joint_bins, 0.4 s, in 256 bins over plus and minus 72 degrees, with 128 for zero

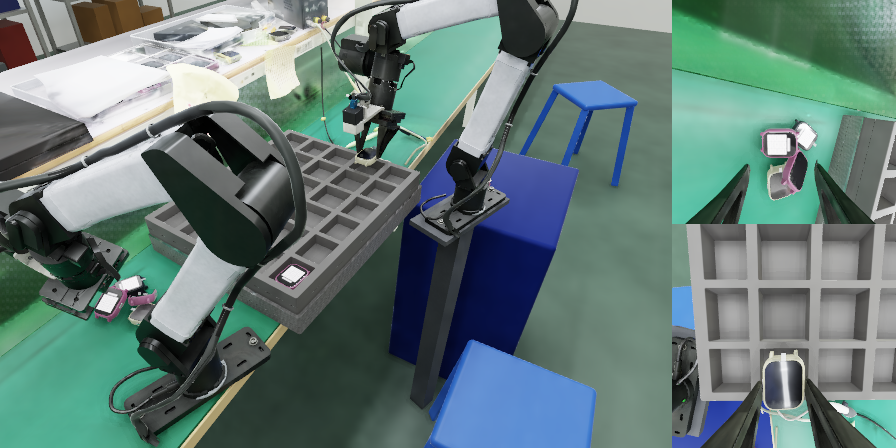R joints 16 77 56 -69 -20 -89, 186 -199 112, -10 34 -94, 97 26 -1, 41. L joints 32 57 31 -44 21 -4, 202 365 69, 46 -13 -88, 45 -82 36, 64. Camera -402 403 581, 59 -51 -62, -65 -76 0

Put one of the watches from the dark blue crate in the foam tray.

128 128 128 128 128 128 96 128 128 128 128 128 128 176
